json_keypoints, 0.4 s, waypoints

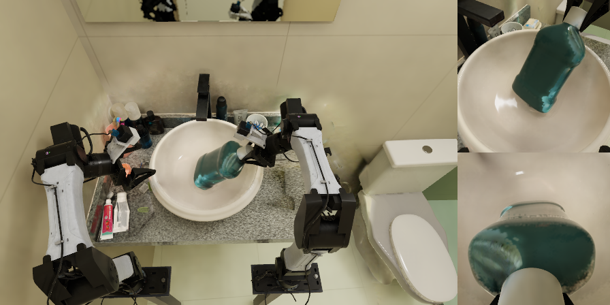R 317 -112 220, 15 69 -71, 97 -23 -2, 42. L 262 174 289, 43 -75 -50, -86 -50 1, 95. Camera -144 -37 940, 55 -2 -84, -2 -100 1
{"right": {"points": [298.5, -194.6, 304.9, 286.7, -104.8, 220.3, 346.7, -119.2, 219.1]}, "left": {"points": [210.3, 263.6, 348.7, 212.8, 144.7, 289.3, 311.8, 202.4, 288.3]}}

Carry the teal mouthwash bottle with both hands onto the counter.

{"right": {"points": [257.5, -140.4, 318.7, 283.8, -35.2, 259.9, 333.5, -63.8, 258.8]}, "left": {"points": [210.3, 263.6, 348.7, 212.8, 144.5, 289.5, 311.8, 202.2, 288.5]}}
